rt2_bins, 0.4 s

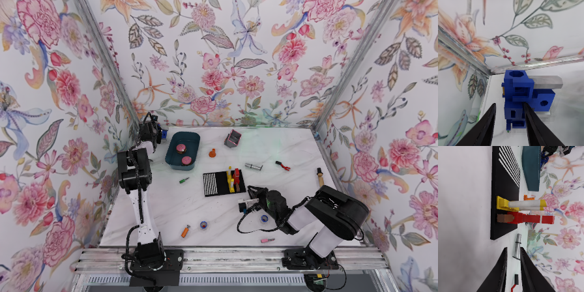R 282 -88 54, 78 48 -40, 41 9 91, 20. L 622 440 86, 83 20 -52, 3 -95 -31, 46. Camera -124 71 882, 63 -1 -77, 0 -100 1

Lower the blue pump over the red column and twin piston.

0 128 128 128 128 128 128 203 128 128 128 126 128 128 130
